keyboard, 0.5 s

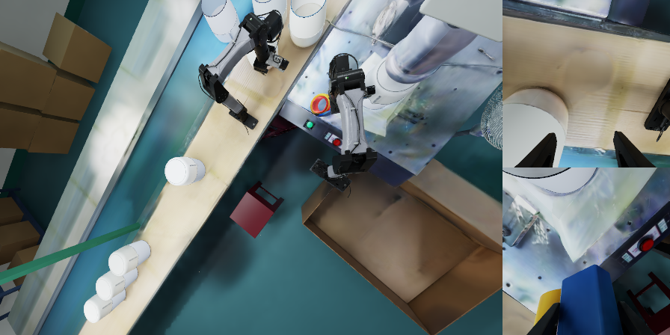R 165 790 260, 17 98 8, 14 5 -99, 53. L -151 800 471, -1 100 -1, -42 -1 -91, 57. Camera 969, -28 96 -2, 96 28 0

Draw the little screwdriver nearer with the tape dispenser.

R> d83 r28 s52 i3 q17 l11 x21
